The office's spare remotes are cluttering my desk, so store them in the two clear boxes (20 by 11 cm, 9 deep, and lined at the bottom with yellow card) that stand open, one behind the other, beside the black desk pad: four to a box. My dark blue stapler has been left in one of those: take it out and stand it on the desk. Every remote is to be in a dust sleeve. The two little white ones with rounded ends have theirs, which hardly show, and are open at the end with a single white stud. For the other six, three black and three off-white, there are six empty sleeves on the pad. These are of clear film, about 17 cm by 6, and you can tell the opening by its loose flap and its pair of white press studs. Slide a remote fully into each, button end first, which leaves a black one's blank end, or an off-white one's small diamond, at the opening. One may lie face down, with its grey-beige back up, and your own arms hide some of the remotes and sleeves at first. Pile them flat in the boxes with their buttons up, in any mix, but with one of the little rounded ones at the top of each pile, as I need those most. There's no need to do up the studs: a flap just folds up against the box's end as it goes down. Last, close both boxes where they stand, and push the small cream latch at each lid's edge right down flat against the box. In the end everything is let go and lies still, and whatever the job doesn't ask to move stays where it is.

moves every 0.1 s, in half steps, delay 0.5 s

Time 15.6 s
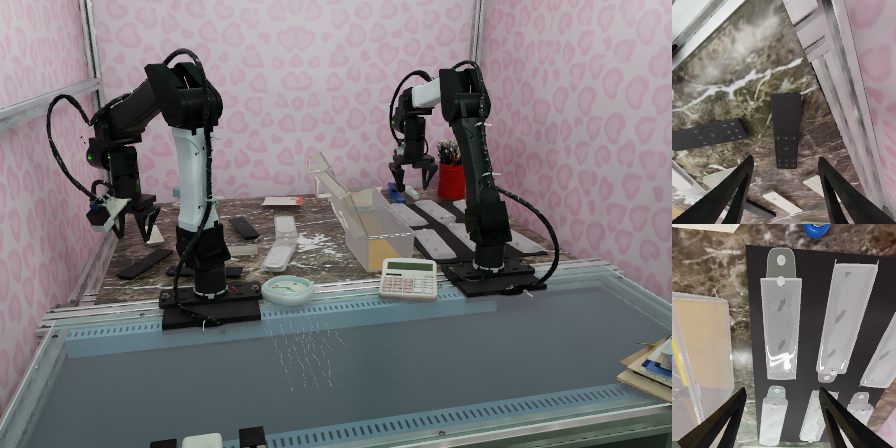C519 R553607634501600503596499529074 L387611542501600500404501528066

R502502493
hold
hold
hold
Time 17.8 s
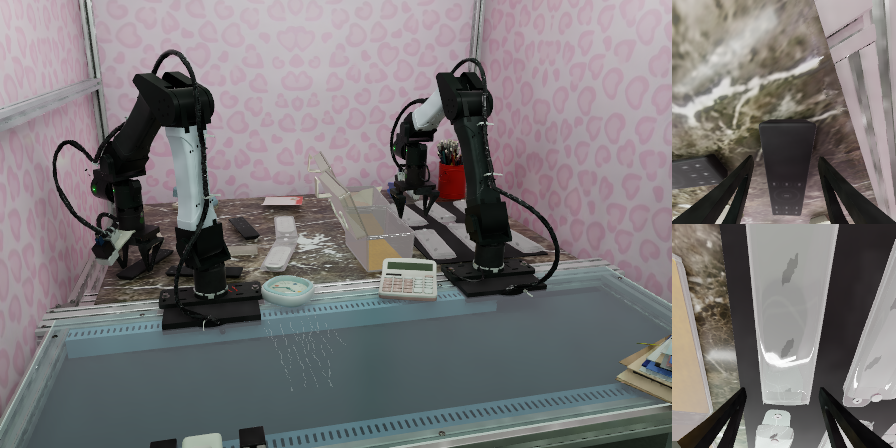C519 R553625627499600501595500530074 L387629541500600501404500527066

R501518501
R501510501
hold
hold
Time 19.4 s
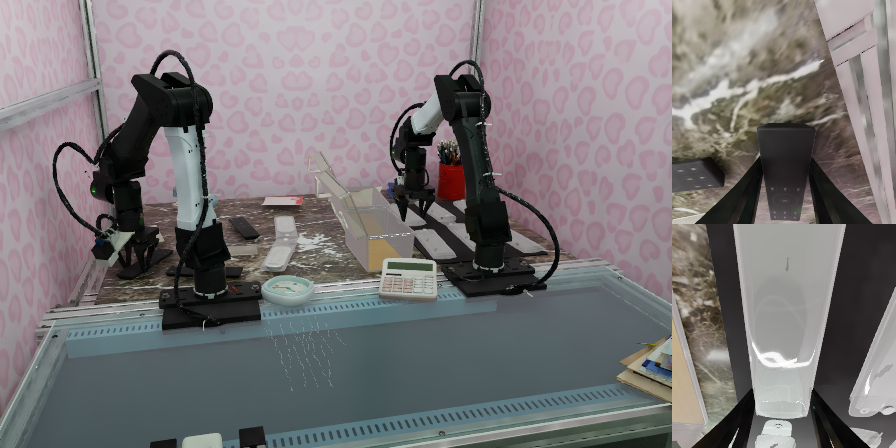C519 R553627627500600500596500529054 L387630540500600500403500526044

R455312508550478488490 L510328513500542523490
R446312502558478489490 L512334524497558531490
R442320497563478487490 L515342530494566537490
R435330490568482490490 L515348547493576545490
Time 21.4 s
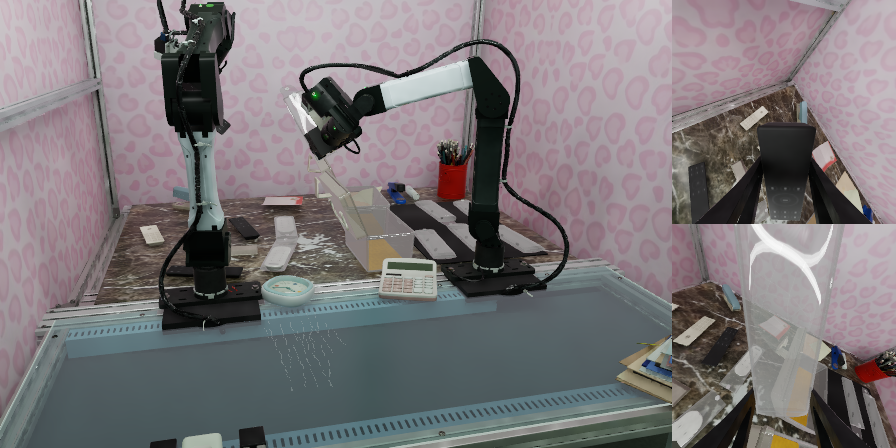C519 R488568590468540586581464547054 L414534590444560557542461582044

R504476507507508516490 L613356505539522538490
R504478507507508516490 L613374491539518526490
R506478506505508514490 L612392481538514516490
R504480504505508511490 L582434485532508505490
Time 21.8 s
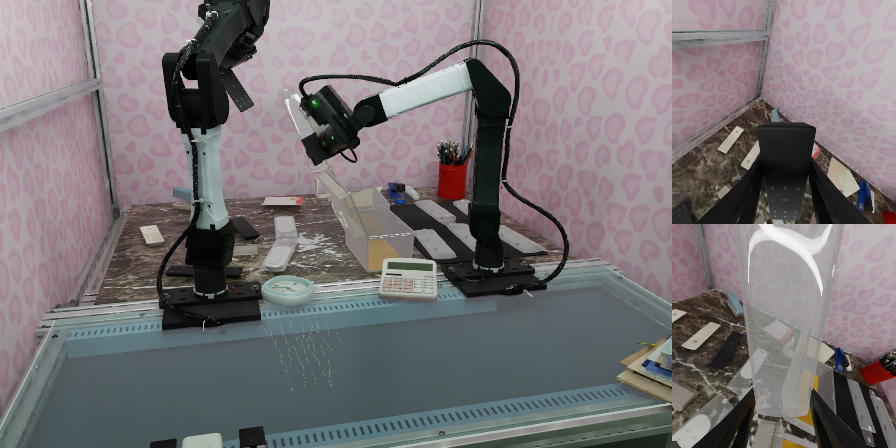C519 R488569588467537587582466546054 L434516599449540576571469563044

R503480503504506510490 L554470493526504498490
R501484501504502507490 L513494502518498496490
R501490499 L489494503514494495490
R501494499 L479470492519494490490
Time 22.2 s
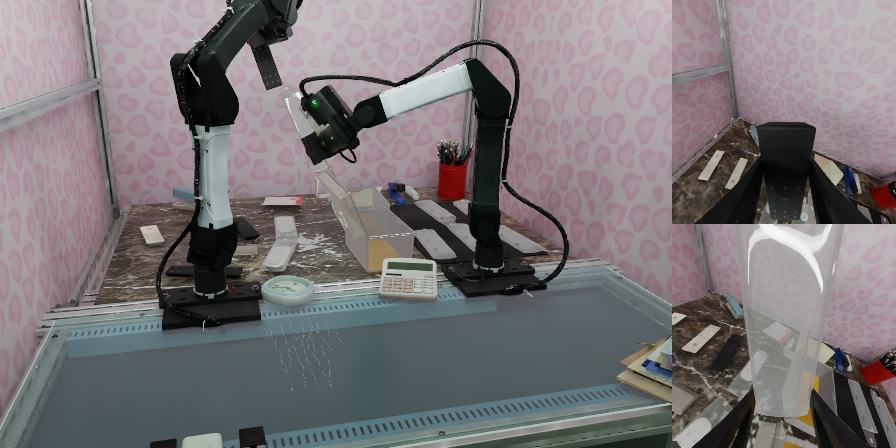C519 R488568589468535588583467544054 L457502600459522589586476545044

R500486500 L479462490517496489490
R500488500 L482462490517496489490
R501490499 L483466491516496490490
R501492499 L485466490514496492490
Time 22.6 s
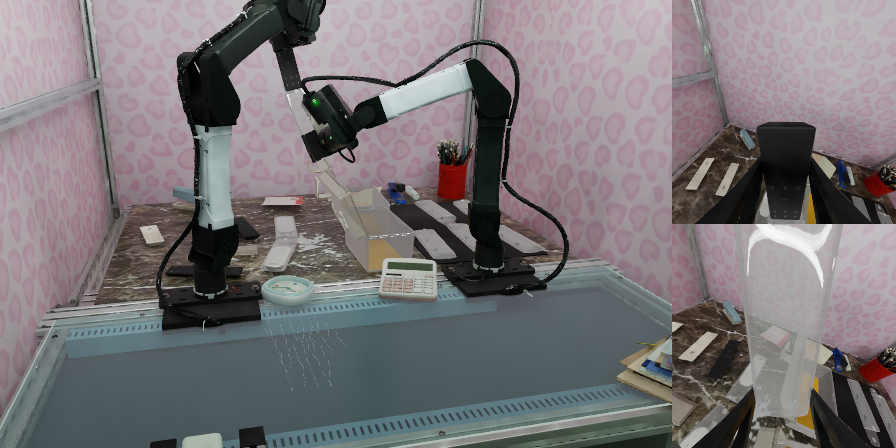C519 R488568589469533589585469541054 L466506601462519591589481541044

R500494500 L485468490514496492490
L486472491511498492490
R499504499 L490478493510498493490
R500508500 L496484496507498496490
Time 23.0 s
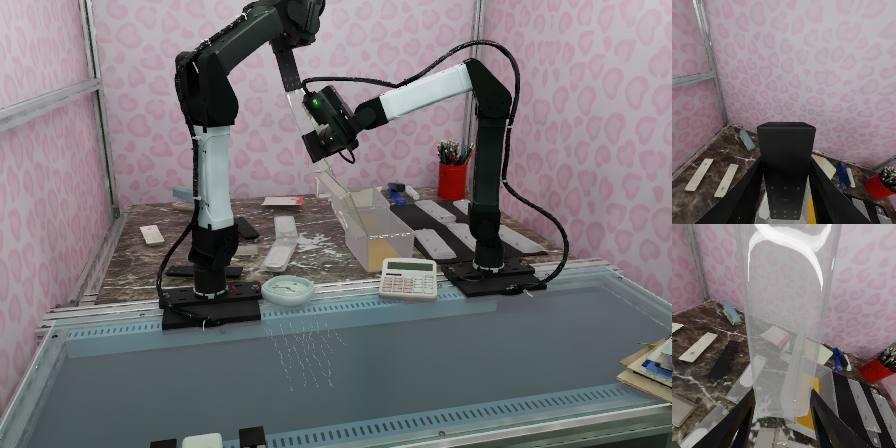C519 R488567589468532589586470541054 L466505601462518591589479542044

R500508500 L500492500
R500508500 L503498503
R500508500 L506502503
R500508500 L504504502
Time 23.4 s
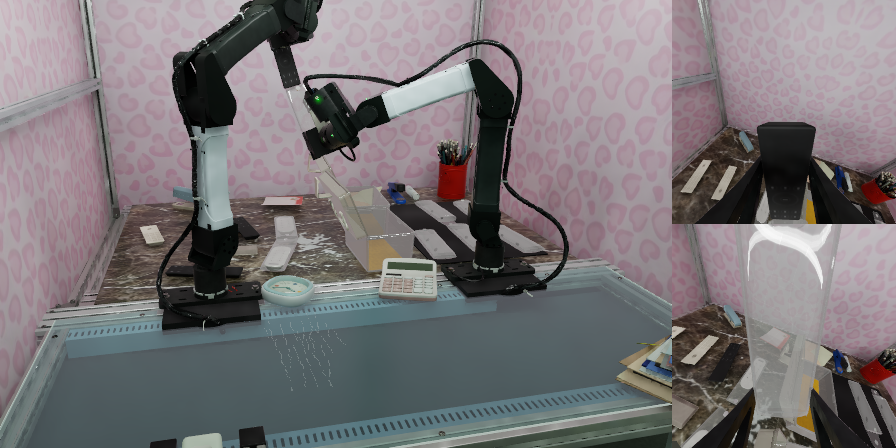C519 R488565589468531589586471541054 L464502600461515591587475542044

R500508500 L504504502
R500508500 L503504503
R500508500 L503504503
R500506500 L503504503
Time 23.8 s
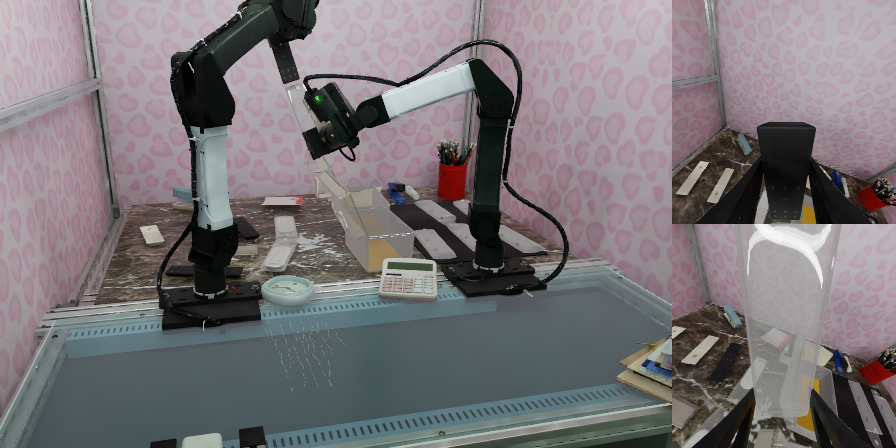C519 R488565589468531589586471541054 L463501600460513591587473542044

R500506500 L503504503
R499506501 L503504503
R499504501 L503504503
R497504500 L503504503
R497504500 L503504503
R497504500 L503504503
L503504503
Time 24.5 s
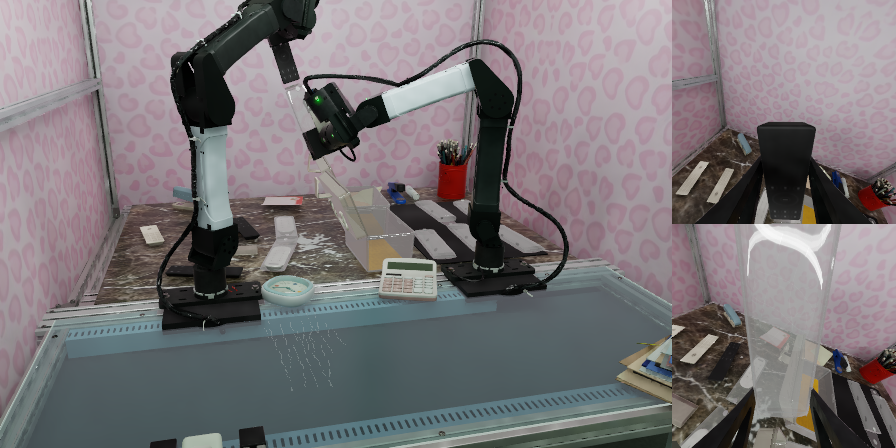C519 R489565589468531589586470542054 L463501600460513591587473542044

L501504501
hold
hold
hold
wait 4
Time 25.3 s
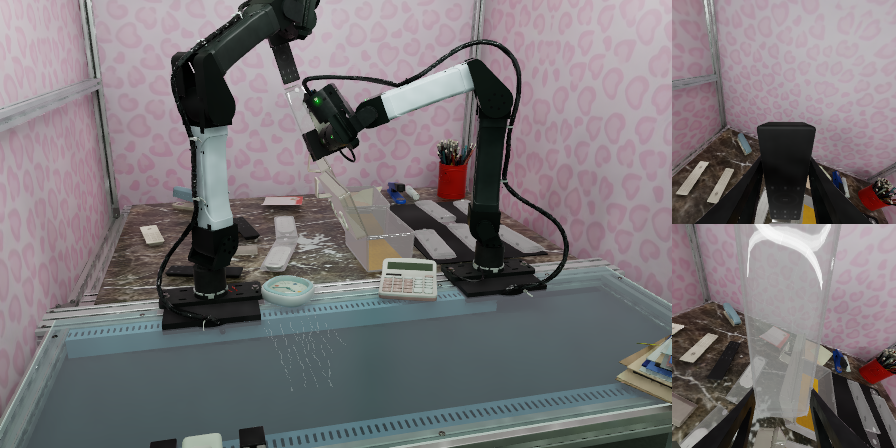C519 R488566589468532589586469542054 L463501600460514591587474542044

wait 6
L504502499503502497490
L506504497504502493490
L506508494504500493490
L502504490507500490490
L502502484509500492490
R500494500 L503504483506500494490
R499492501 L506500483504500496490
R499492501 L506498483
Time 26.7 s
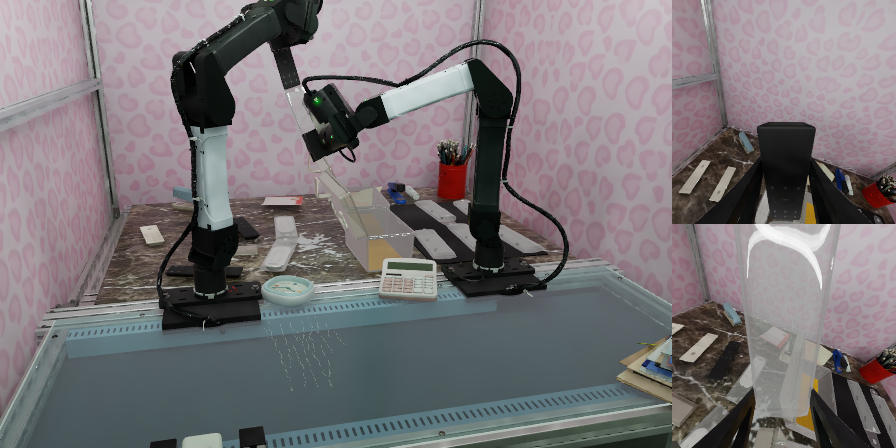C519 R488566589468532589586469542053 L464505601460515590587476543044

R499492501 L507500482
R499492501 L507502482500500497490
R499492501 L506508486494502497490
R500494500 L502516490489504497490
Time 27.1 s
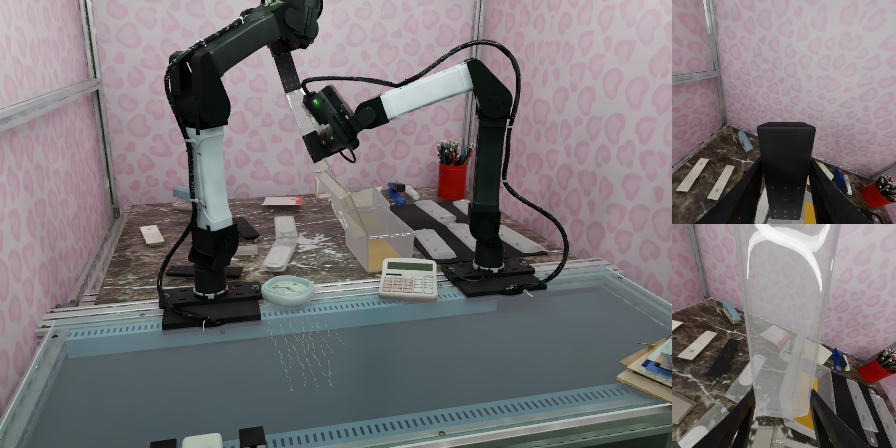C519 R489567589469533589585468542053 L464506599460514591587474542044

L497514497486504494490
L498510504485506493490
R504498502 L501512510483508491490
R506500503 L503516511480510491490
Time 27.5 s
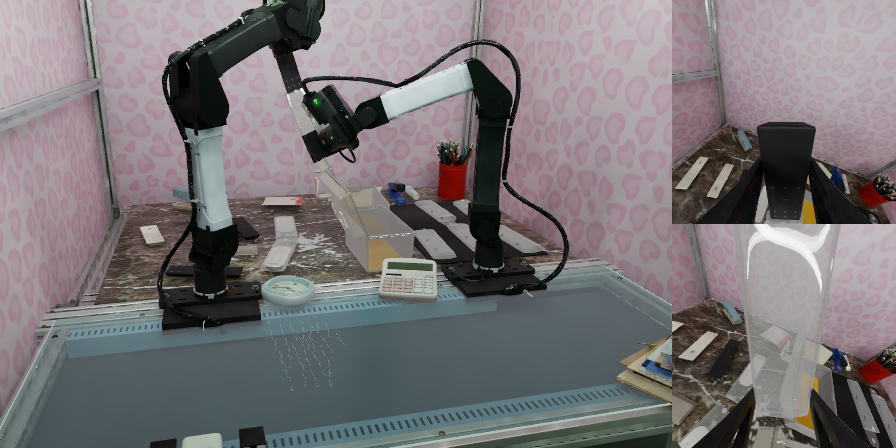C519 R488567589468532589586470542053 L466507597460514591587474542044

R506500503 L501516513482510490490
R504500502 L498518513482508490490
R504500502 L498516513485506490490
R504500502 L497514514487504490490
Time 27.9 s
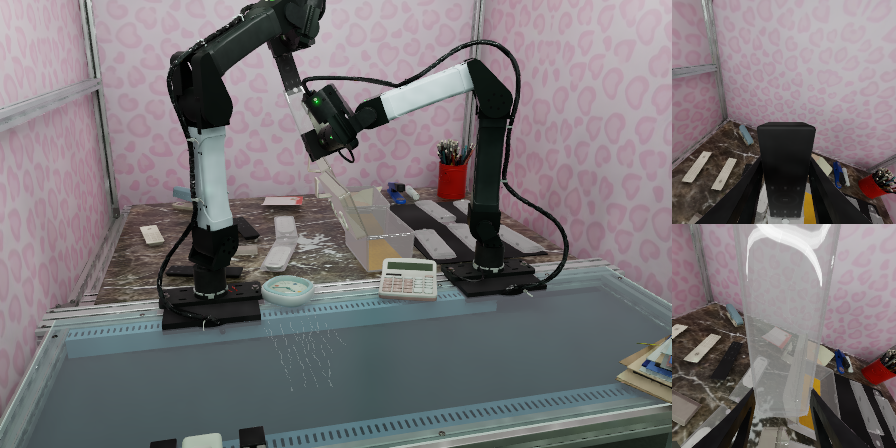C519 R487566588467532589586470542053 L465508598462521590587474542044

R504500502 L497510511492502491490
L496506507496500493490
L497500503
L497494500
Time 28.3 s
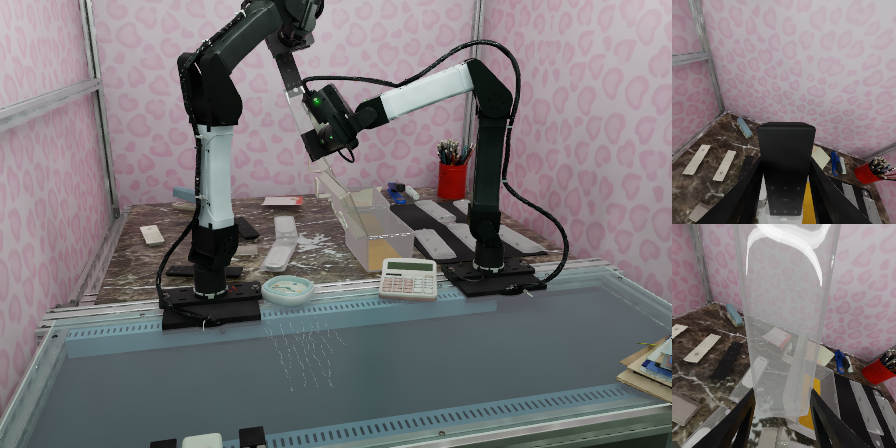C519 R487566588467532589586470542053 L465510601467530589587474541044

L496492501
L496490501
L496490501
L496490501
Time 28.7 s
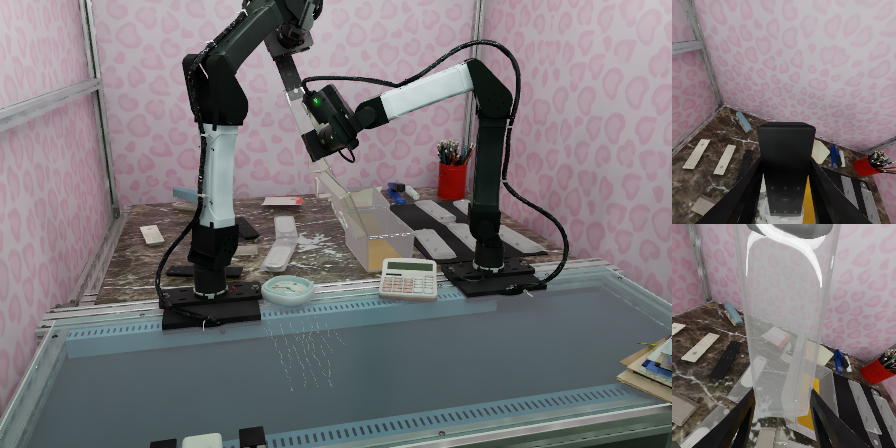C519 R488566589468532589585469542053 L465512602468535588587474541044

L497496500
hold
hold
hold
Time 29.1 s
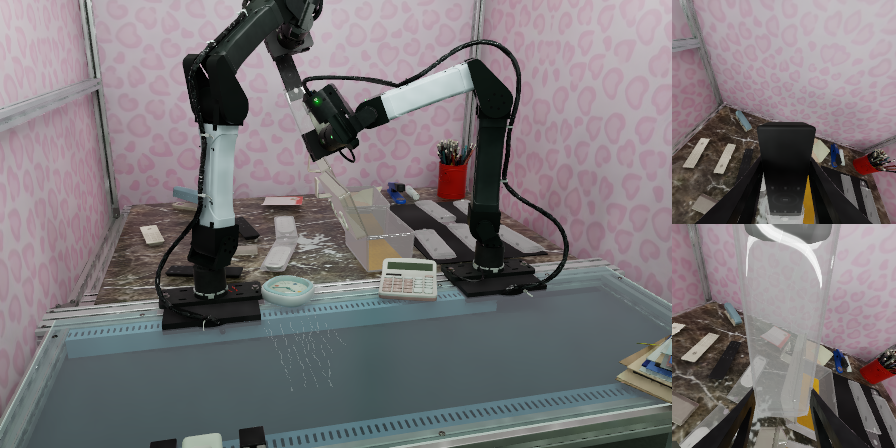C519 R488566589467532589585470542053 L465512602469535588587473541044

hold
hold
hold
hold
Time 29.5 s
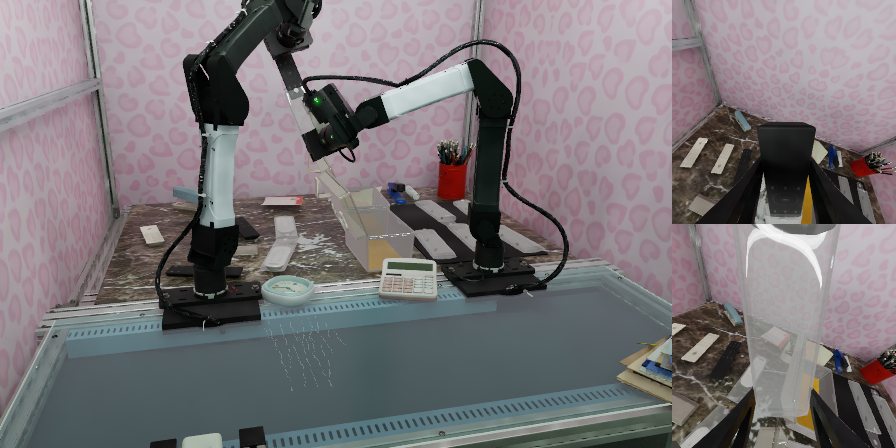C519 R488566589467532589585470542053 L465512602469535588586472542044

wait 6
L504504502499500499490
L511508500500502497490
L516520499502500496490
L518532499503500494490
L521540493504498496490
R499496499 L521536488509498495490
R499496499 L520532483510498493490
R499496499 L520532483510498493490
L514524483509498495490
L510520485506498497490
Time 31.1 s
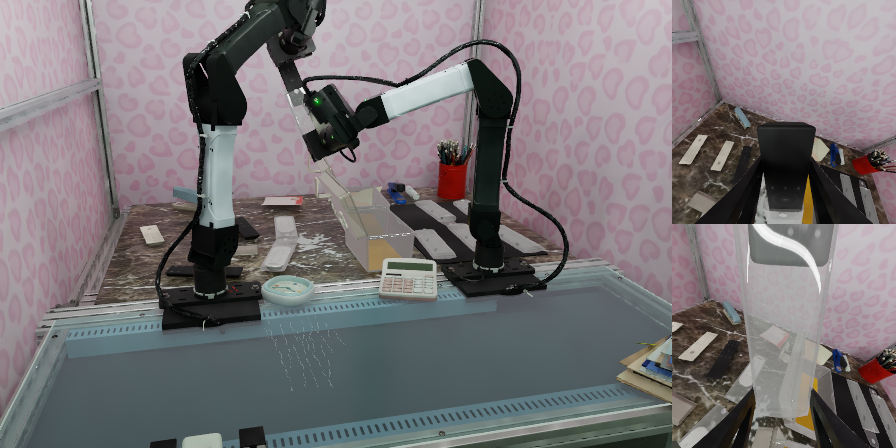C519 R489567589468533589585469542053 L468519602469537587587474542045

L503506489506498497490
L497494491506498497490
L496488493506498497490
L494488494
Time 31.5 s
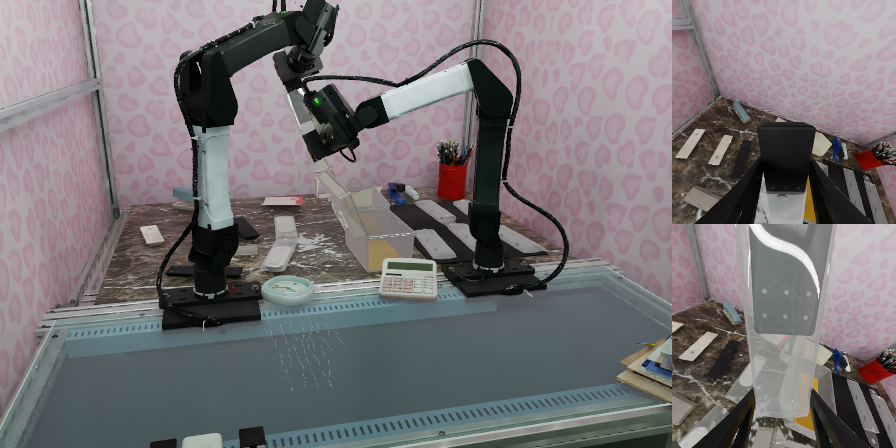C519 R488567589468532589585469542053 L472528600469537588587474542045

L494488494504500496516
L494488494504500496516
L494490494503500497515
L497496494
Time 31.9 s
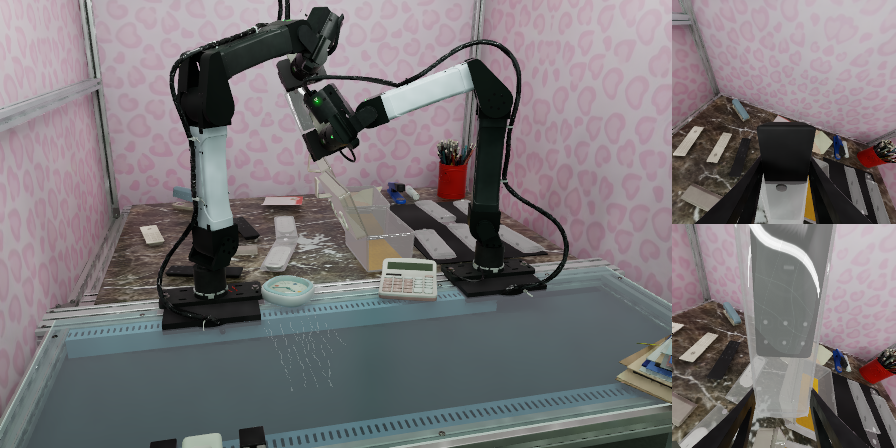C519 R488566589468532589586469542053 L473530600469536588587474542044

R501502504 L500504497
R501502504 L503508500
R501502504 L503508500
L496502484493500507500
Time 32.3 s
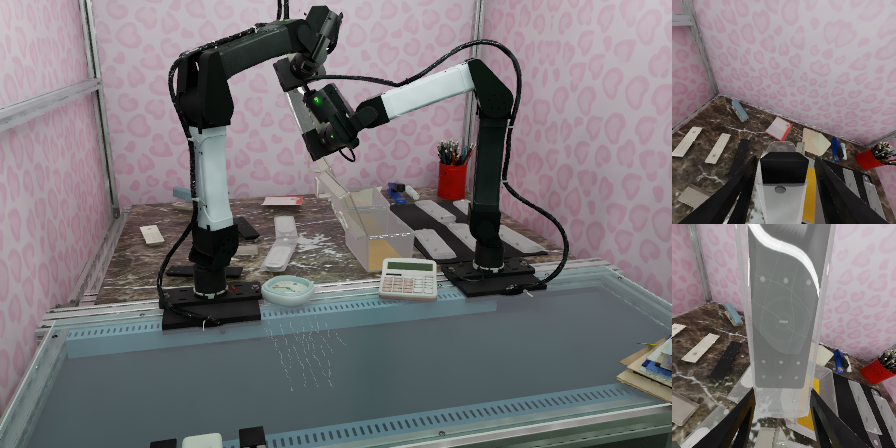C519 R488566589467532589585470542053 L472528599469534589586472542059

L489496469488498511500
L488466450490500510500
L489436439494502508500
L462448440490508507500
L433480445481512512500
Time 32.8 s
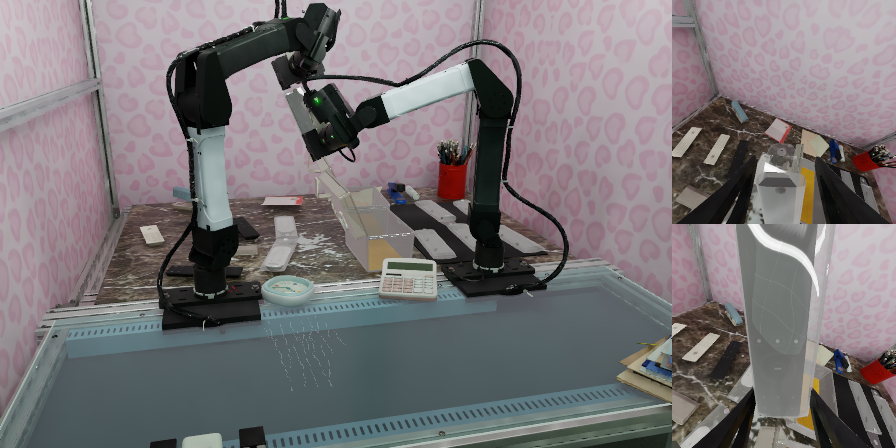C519 R488566588467532589585470542053 L472528599468534588586472542059

R511516506485498484490 L408544456469514516500
R522530512469496471490 L395580462461514515500
R538516530447496465490 L411622474455514510506
R549508542430498462490 L441640490455518505506
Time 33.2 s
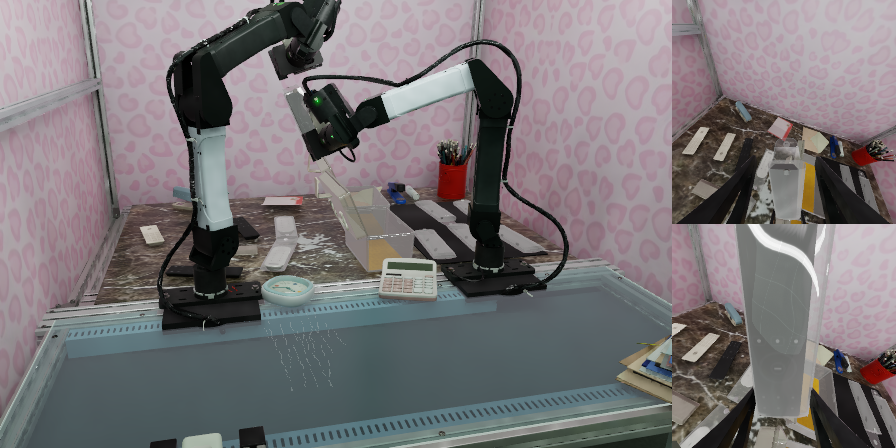C519 R488566589467532589585470542053 L471518590471535589587472540059

R563522542413504464490 L470658512458520499500
R577548531400508465490 L487660527461520494500
R586590515392514471490 L502654542469518488500
R588614502387520475490 L510644557475516485500
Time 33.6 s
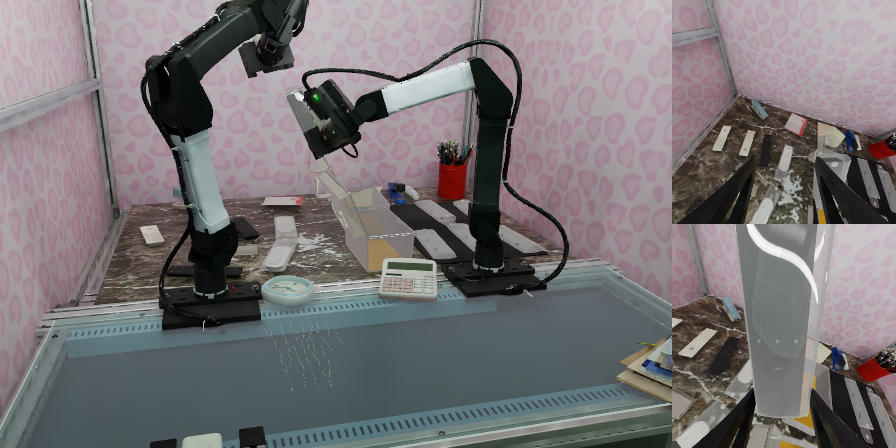C519 R491564592470541586584468544053 L450526582467546583588484544062

R581634486389528482490 L517642570482516484500
R568636479390532489490 L517642581485514484500
R557646473394538494490 L518644588488512487500
R549646476400542496490 L516642592492510489500
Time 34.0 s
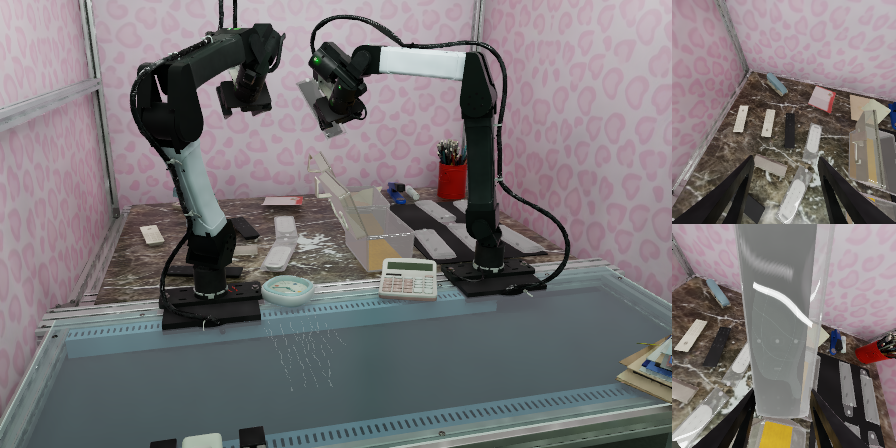C519 R499558606481570569586479546053 L441554582468565568589497545065

R540628475418536495490 L514642592496508490500
R534606478435530493490 L507642588499506490500
R519562471456516495490 L502626562496504493500
R511534465468508498490 L496608537492502494500
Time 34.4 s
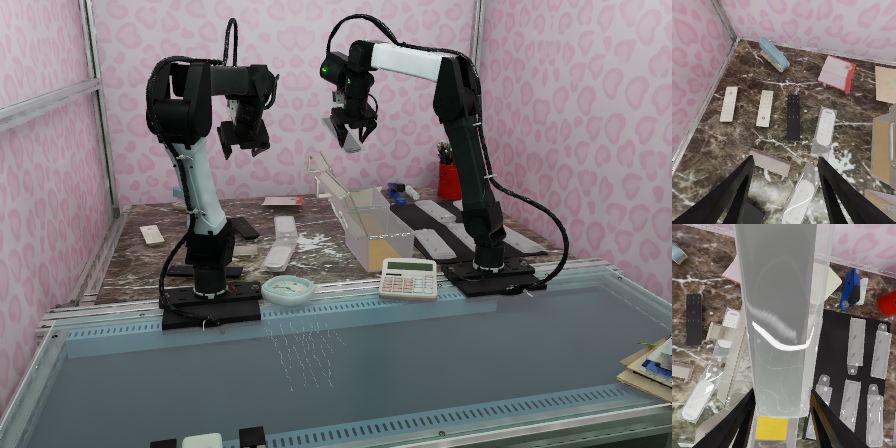C519 R511575613495594532594493534053 L440580590472577558590499544065

R505516462475504499490 L502560523496502496500
R505514462477502500490 L505528517
R505514462479500498490 L507508513503504497500
R506514463480500497490 L505508509
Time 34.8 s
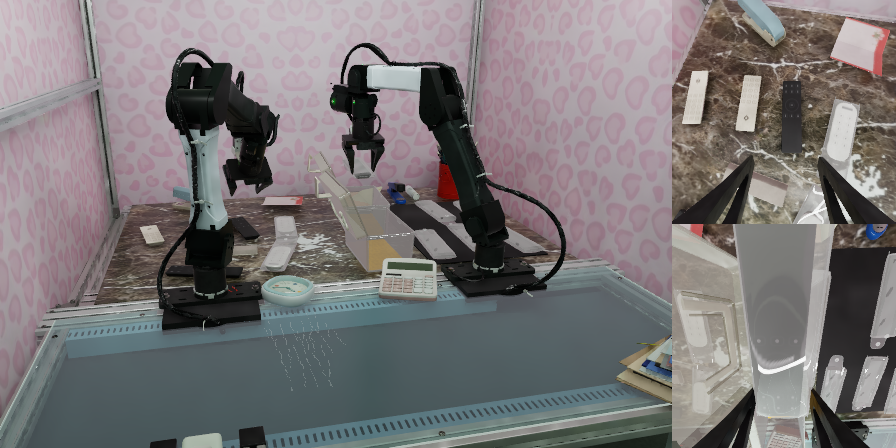C519 R517592616501600506598498518053 L439606599474582551590502544065

R509514466482500495490 L506510506
R510512473483500494490 L506512503
R509510483487500495490 L504512502
R506508492493500496490 L503510500
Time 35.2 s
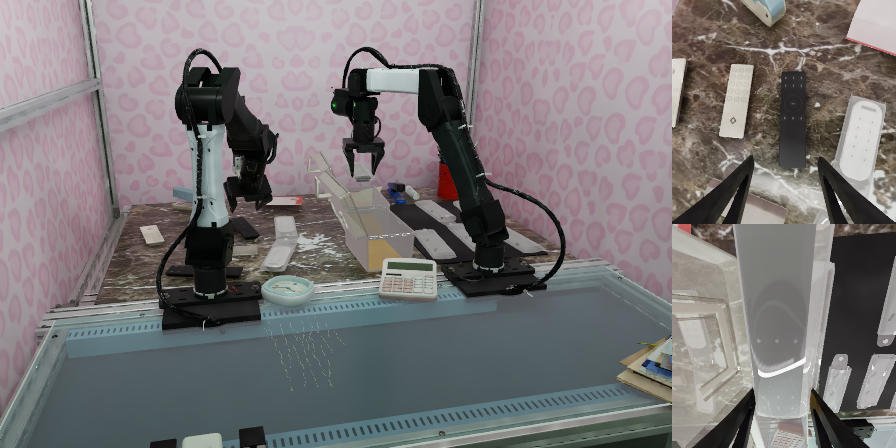C519 R517593615499600504599500517053 L439612601474583549590502545065

R500504497 L501508499
hold
hold
R500498506
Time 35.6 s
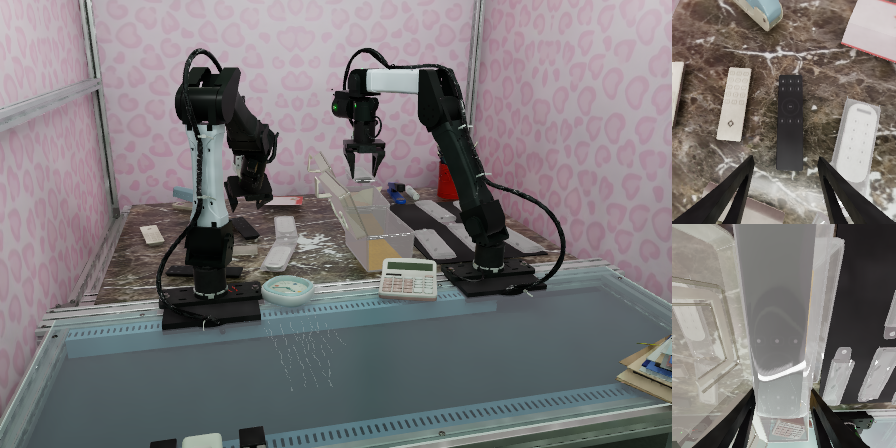C519 R518594611500600496599500517053 L439612602475583550590501544065

R498500504
R498498504
R498498504
R500496506
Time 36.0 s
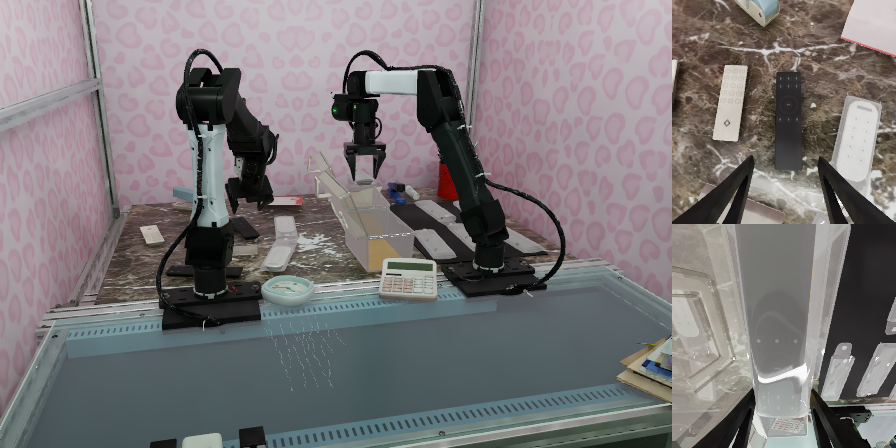C519 R518594611501600495599500517053 L440613602476583550590501543065

R500498503
hold
hold
hold
R500504503
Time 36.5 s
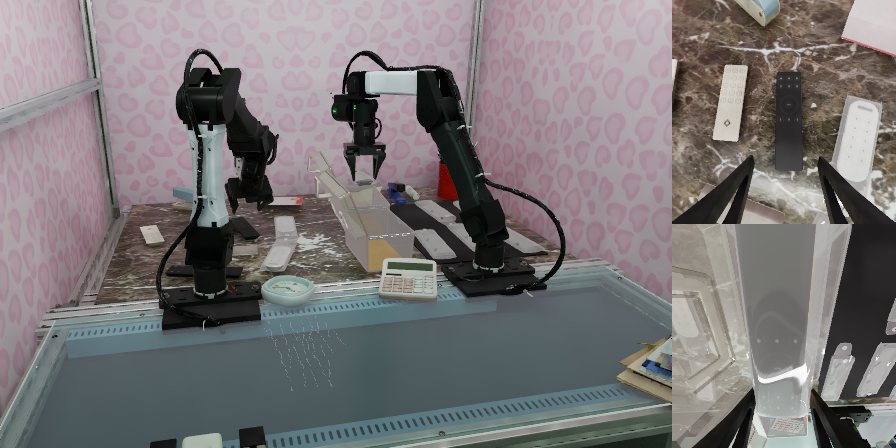C519 R518594611501600495599500517053 L440613602476583550590501543065

R497506503503500503490
R494518497500500503490
R495530489
R505532476487500498490
R512526466479498498490
R506516477473498498490
R505522485466498496490
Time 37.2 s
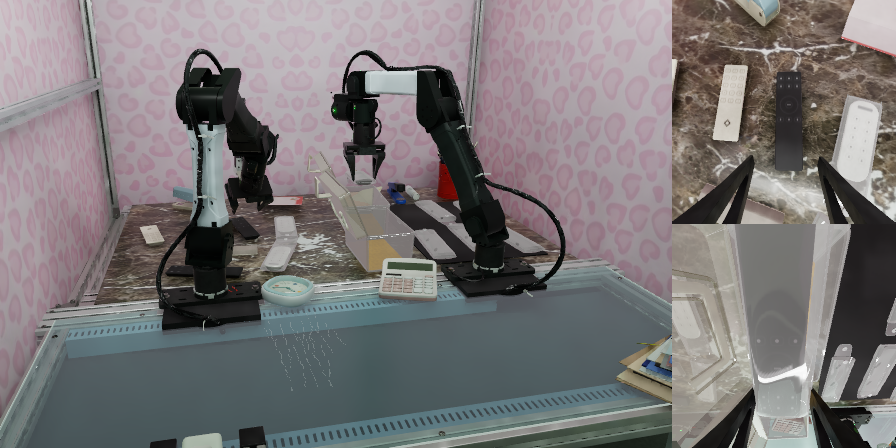C519 R517595611501600495599500517053 L440613602476583550590501543065

R500526503475498497490
R500524514483500500490
R495520518497500503490
R487518527508500509490
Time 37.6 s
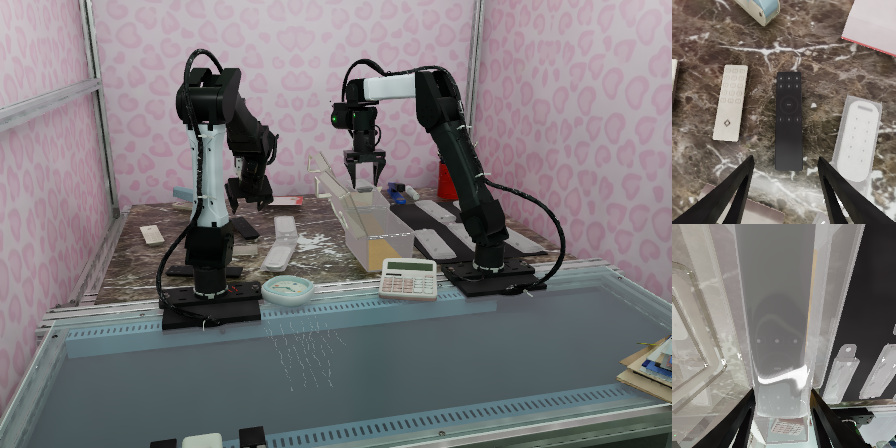C519 R518599609503600491599499517053 L440613602476583550590501543065

R483530522515498510490
R481546518520498512490
R487546510522498509490
R489530508528498512490
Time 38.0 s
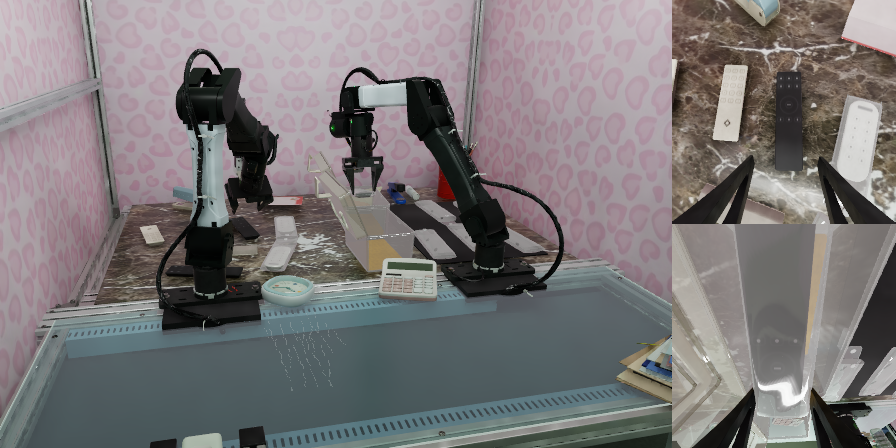C519 R517604612505598482599498516053 L440613602476583550590501543065

R487512507529498513490
R487508507527498513490
R489510508522500512490
R490516510520500509490
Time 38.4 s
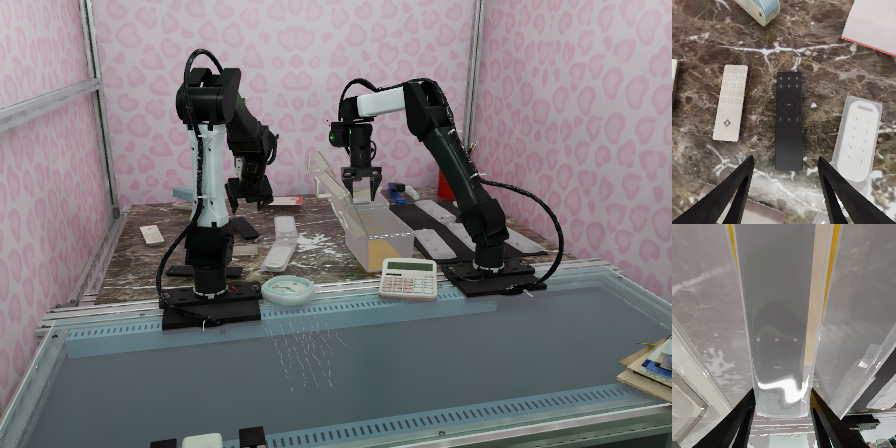C519 R517615613505599484599497516053 L440613602476583550590501543065

R496510501514500506490
R497502494511498506490
R499494493507498504490
R499490493504500504490
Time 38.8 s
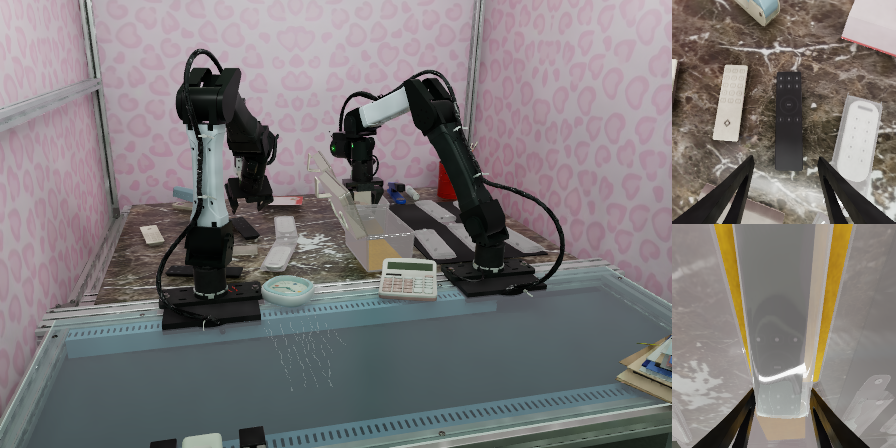C519 R518621612503600493599498517053 L440613602476583550590501543065

R499488493503500503514
R499488493503500503508
R499488493503500503506
R499488493
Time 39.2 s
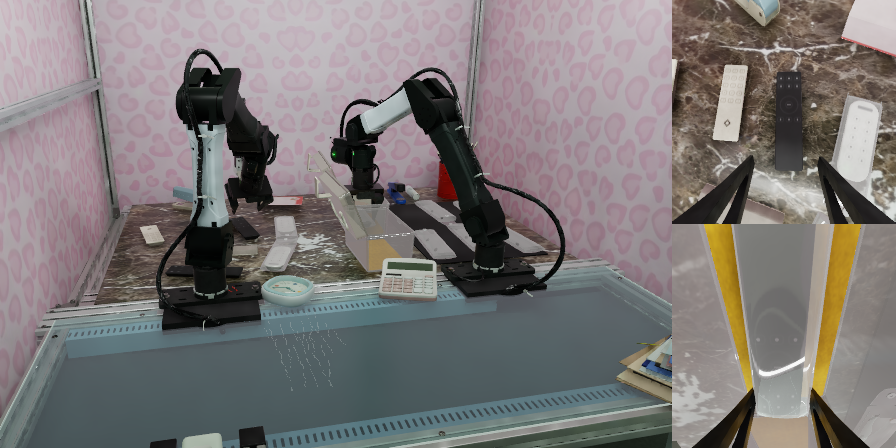C519 R518624612502600498599498517053 L440613602476583550590501543065

R497488494
R499490496
R499492499
R503492494
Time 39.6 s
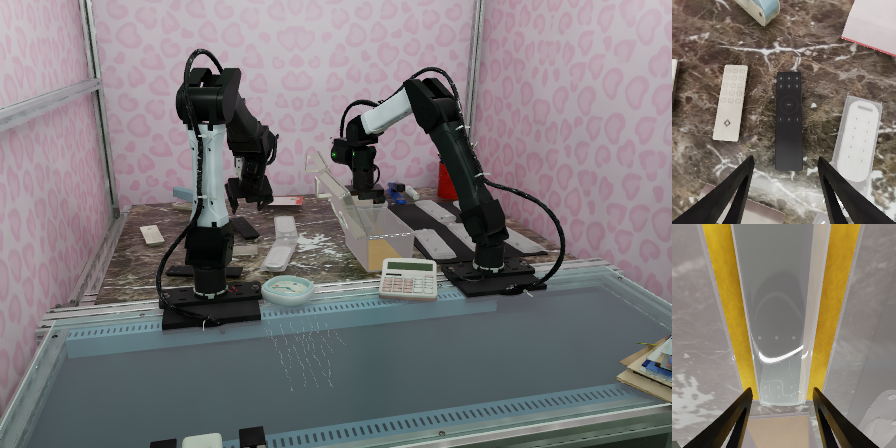C519 R518624612502600498599498516061 L440613602476583550590501543065

R506488492496500498500
R509472489494500497500
R510458487493500496500
R510432487493500496500
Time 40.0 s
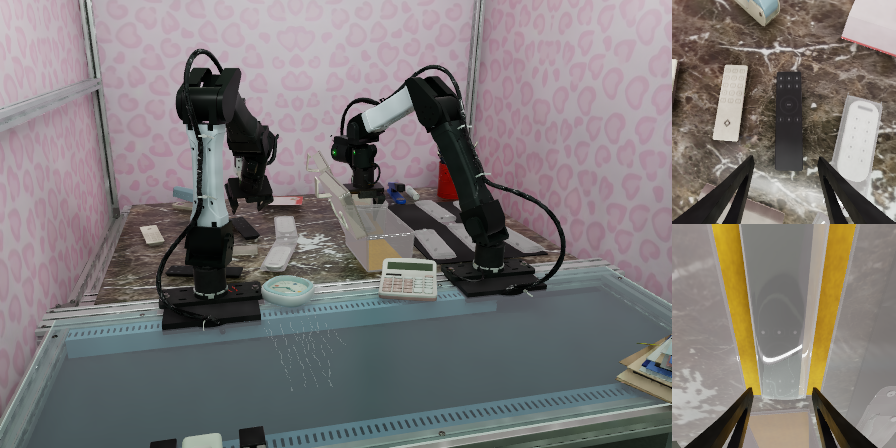C519 R518622611501600500599499517060 L440613602476583550590501543065

R509410489493500496500
R511390495496498498514
R516384499497496500514
R546398517503492506508
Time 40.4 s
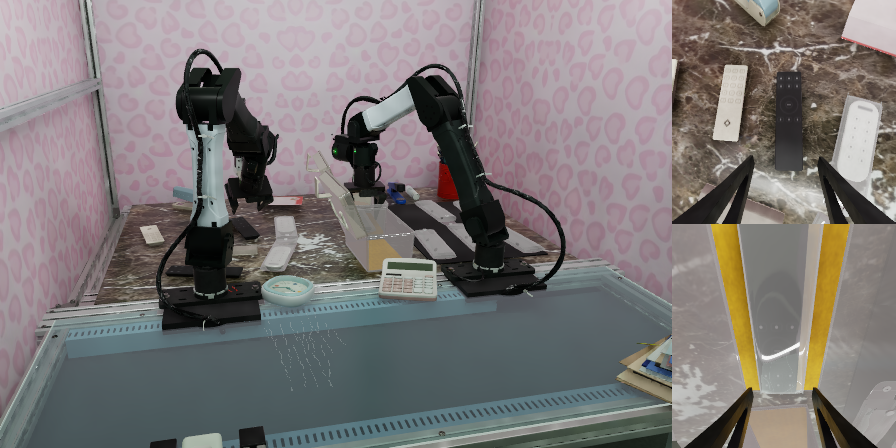C519 R519621610503600498599498517060 L440613602476583550590501543065

R576414533508486509500
R627448537510488507500
R655476534510488507500
R667506515508486503500
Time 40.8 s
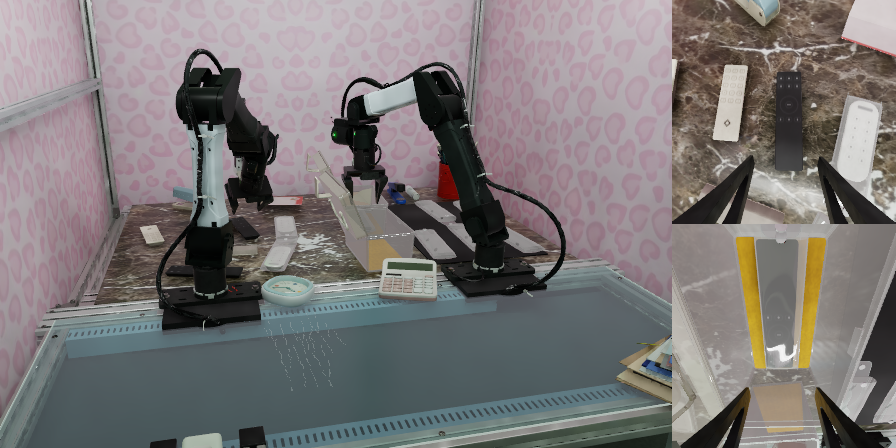C519 R518606611501600499599499517073 L440613602476583550590501543065

R658518509511484503500
R649530493516480502500
R645538486518480502500
R635554473520482500500
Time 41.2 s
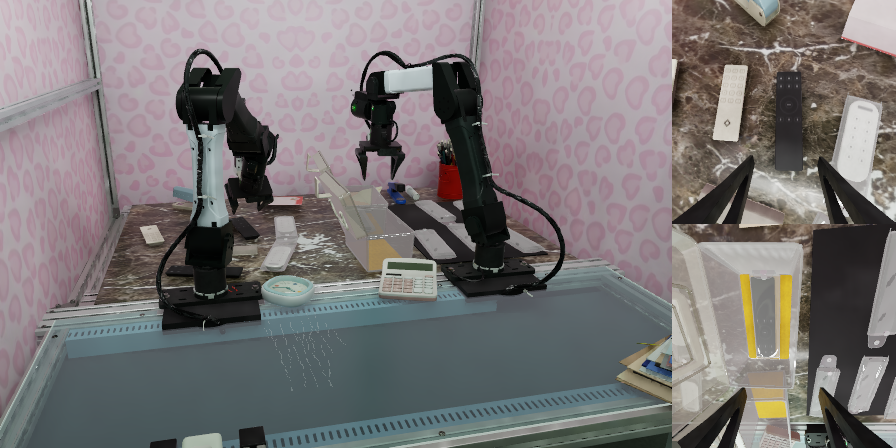C519 R535594616497600505598502517074 L440613602476583550590501543065

R627564470520484500500
R587562469511488500500
R554554476506490500500
R526536489504492502500
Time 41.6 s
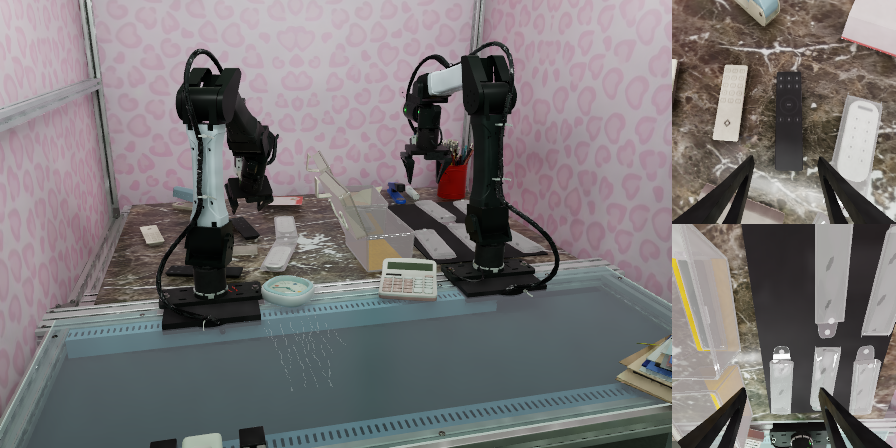C519 R564598612498600508598501518074 L440613602476583550590501543065

R514528492501494504500
R510514502
R503508506
R498506507
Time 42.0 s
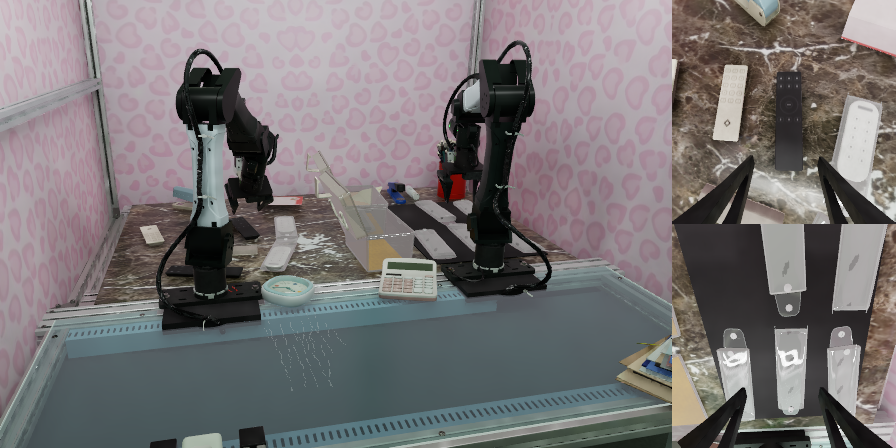C519 R583608602499599512598499518074 L440613602476583550590501543065

R497506506
R498506504
R498506504
R500506503
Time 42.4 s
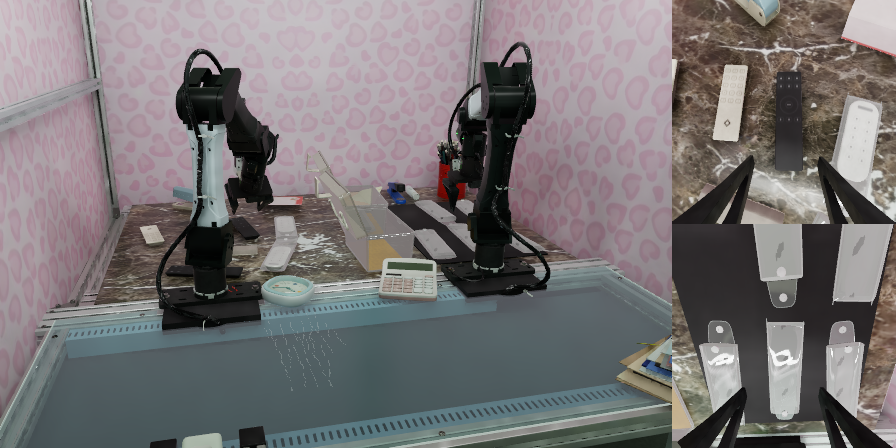C519 R584611601499599512598499520074 L440613602476583550590501543065

R499506501
R500506500
R500506500
R500506500
